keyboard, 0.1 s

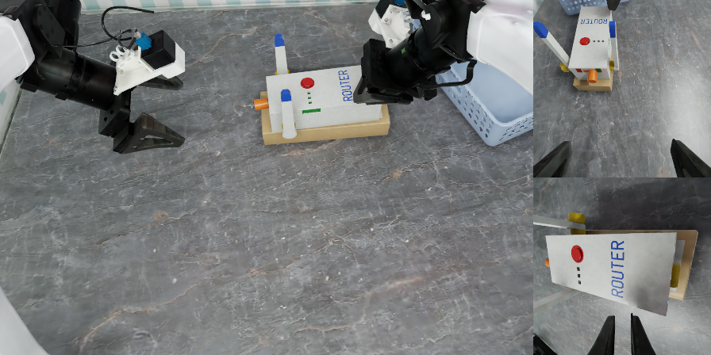R 89 595 447, -46 86 20, 89 45 9, 14. L -179 551 404, 72 70 7, 8 2 -100, 89. Camera 713, -8 88 47, 100 9 0

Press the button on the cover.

R> d8 r4 s8 z43
